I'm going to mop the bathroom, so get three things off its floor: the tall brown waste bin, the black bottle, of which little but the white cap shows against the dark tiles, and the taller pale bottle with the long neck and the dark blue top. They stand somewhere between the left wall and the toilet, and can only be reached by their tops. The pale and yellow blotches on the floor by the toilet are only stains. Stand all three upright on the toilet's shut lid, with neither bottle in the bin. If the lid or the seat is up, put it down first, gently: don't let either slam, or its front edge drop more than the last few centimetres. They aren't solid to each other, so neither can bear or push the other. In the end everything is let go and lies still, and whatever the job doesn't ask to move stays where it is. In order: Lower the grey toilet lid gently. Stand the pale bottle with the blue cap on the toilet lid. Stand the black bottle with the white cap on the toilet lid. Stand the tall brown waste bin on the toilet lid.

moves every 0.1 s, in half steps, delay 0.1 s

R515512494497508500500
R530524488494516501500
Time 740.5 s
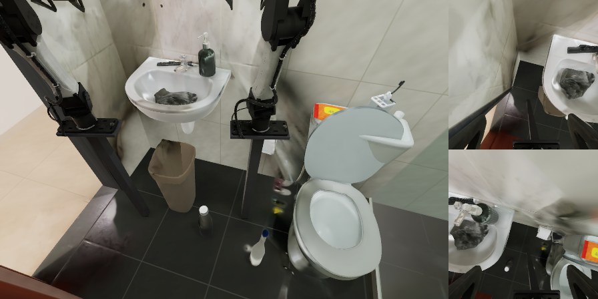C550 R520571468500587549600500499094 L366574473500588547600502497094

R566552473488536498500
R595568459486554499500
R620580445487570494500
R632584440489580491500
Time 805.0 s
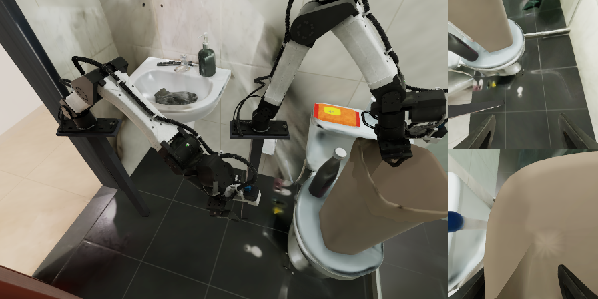C550 R629635356550586493481503402074 L512650323565574486466512407073

R490478500496498502514
R482464503497498500514
R462430508498498499508
R449402512
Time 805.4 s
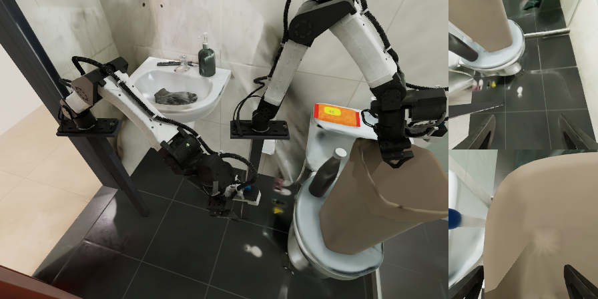C550 R628633356549587491481500402088 L512650323565574486466512407073

R449408515
R454430512
R471464507505500507500
R483484505505500507500
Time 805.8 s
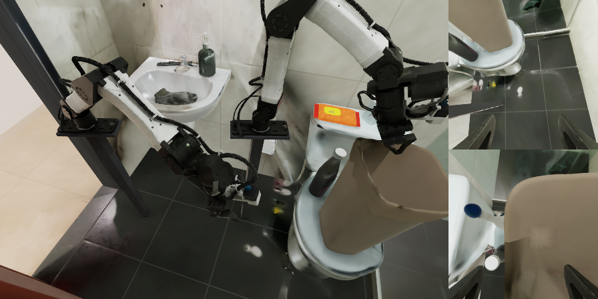C550 R622620358552585489482498402088 L512650323565574486466512407073

R492488501
R500484497
R503482497
R504480495
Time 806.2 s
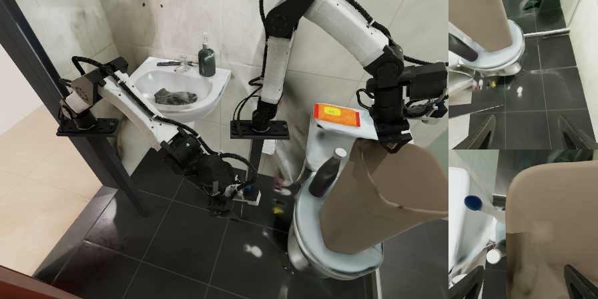C550 R619620359548587491482499402088 L512650323565574486466512407073

R505484494
R503488497
R502494501
R502496504
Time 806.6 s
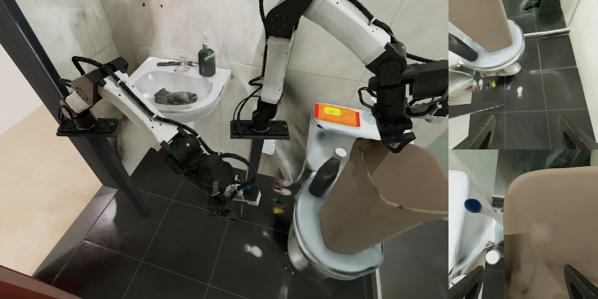C550 R620618357548587490481499402088 L512650323565574486466512407073

R503496503
R503496503
R503498503
hold
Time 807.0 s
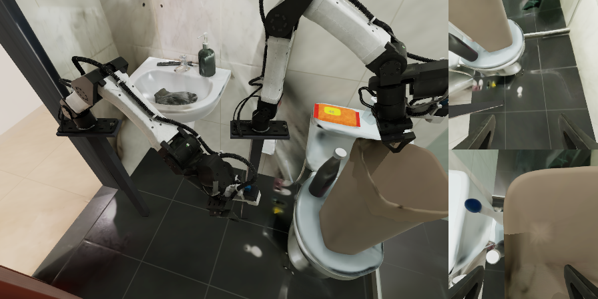C550 R620618357548587490481499402088 L512650323565574486466512407073

hold
hold
hold
hold
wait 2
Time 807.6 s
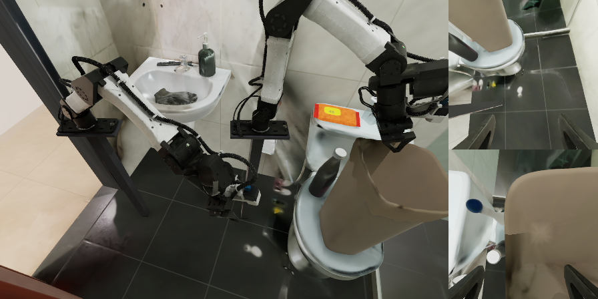C550 R620618358549587490482499402088 L512650323565574486466512407073

hold
hold
hold
hold
